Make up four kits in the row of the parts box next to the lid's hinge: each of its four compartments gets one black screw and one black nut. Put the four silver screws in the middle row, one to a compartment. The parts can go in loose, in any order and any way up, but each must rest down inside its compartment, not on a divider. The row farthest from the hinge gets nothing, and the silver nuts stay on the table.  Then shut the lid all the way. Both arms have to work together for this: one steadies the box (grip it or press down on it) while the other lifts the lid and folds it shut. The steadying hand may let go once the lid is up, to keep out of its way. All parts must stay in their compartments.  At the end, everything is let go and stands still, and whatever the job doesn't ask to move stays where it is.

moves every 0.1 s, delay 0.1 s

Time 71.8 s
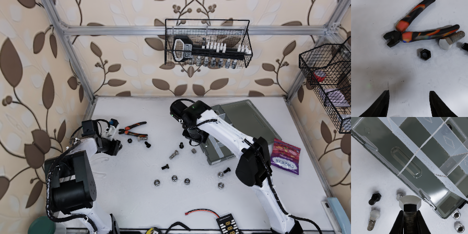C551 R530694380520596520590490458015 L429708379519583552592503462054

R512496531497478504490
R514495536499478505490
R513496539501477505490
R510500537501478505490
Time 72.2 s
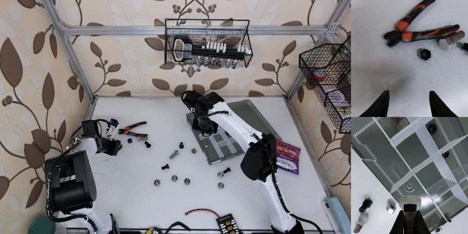C551 R537693388516597519596489473015 L429708379519583552592503462054

R509503538502478504490
R506506538502478504490
R504512536502480504490
R500518530500483503490
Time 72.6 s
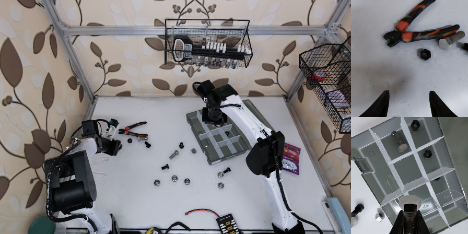C551 R545690398510597523599492493015 L429708379519583552592503462054

R496523523500487503490
R492523519501490503490
R491524516501492503490
R491523515501494504490
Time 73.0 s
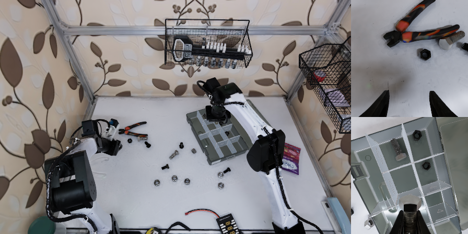C551 R548693402508597523600491501015 L429708379519583552592503462054

R492519516502496504490
R493519515502497504490
R493519514502497504490
R493520513501497504490
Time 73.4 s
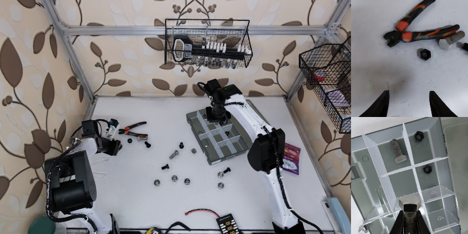C551 R548696404508597523599491505015 L429708379519583552592503462054

R492515513502497504490
R491511513502498504490
R490511511502498504490
R490511509501498504490
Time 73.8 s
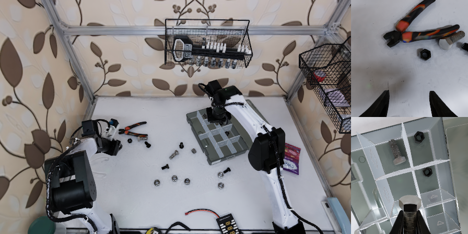C551 R549698405507597524599491506015 L429708379519583552592503462054

R490511509501499504490
R490511509501499504490
R491511508501499503490
R493510506
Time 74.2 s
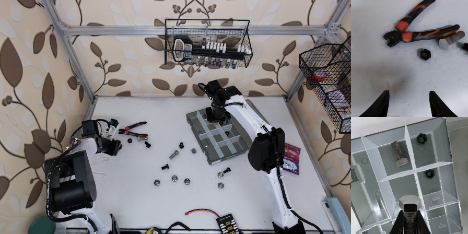C551 R548699406505597524599493507015 L429708379519583552592503462054

R496505504
R498500502
R499498501
hold
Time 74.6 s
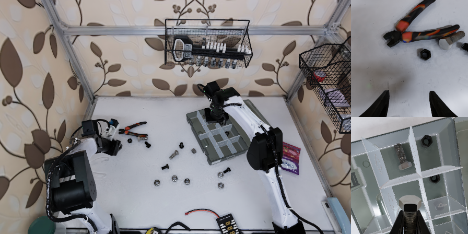C551 R546701407504597525600494507015 L429708379519583552592503462054

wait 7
R500508501
R501518503
R501528504
R502537504
R502534505
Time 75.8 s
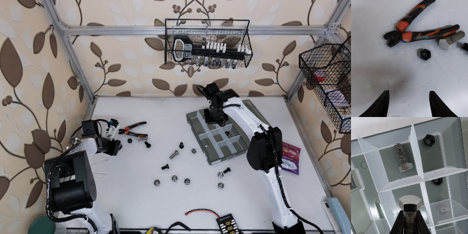C551 R546705407504597525600494508015 L429708379519583552592503462054

R501528507
R501519507
R502515504
R503512502500501500514
